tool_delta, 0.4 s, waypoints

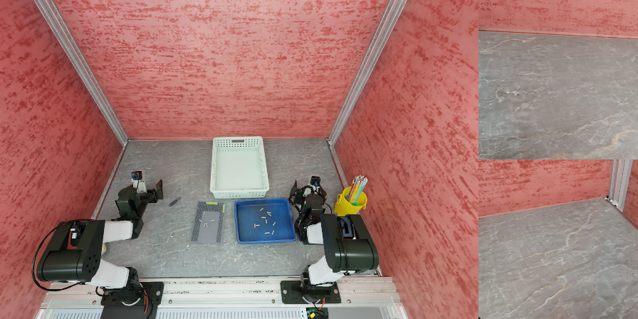R 286 777 509, 21 19 96, 98 3 -22, 94. L -380 779 518, -4 29 95, 100 -1 5, 94. Camera 888, 0 77 64, 100 0 0

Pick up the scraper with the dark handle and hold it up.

R489474509508482491439 L489513508491484510444
